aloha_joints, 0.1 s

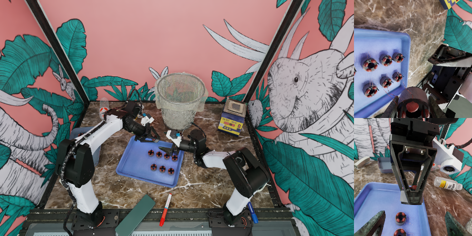R joints 32 98 40 47 -40 -16, 322 11 169, 32 94 -15, 94 -30 14, 80. L joints -25 105 87 -56 47 -22, 326 52 176, -8 -75 -65, -6 -65 76, 35. Camera -125 -23 900, 63 -4 -77, -1 -100 4
[-0.429, 1.835, 1.526, -0.976, 0.819, -0.390, 0.39, 0.554, 1.705, 0.699, 0.818, -0.697, -0.275, 0.88]

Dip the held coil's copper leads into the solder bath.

[-0.470, 1.805, 1.484, -0.851, 0.828, -0.468, 0.24, 0.554, 1.705, 0.699, 0.818, -0.697, -0.275, 0.89]
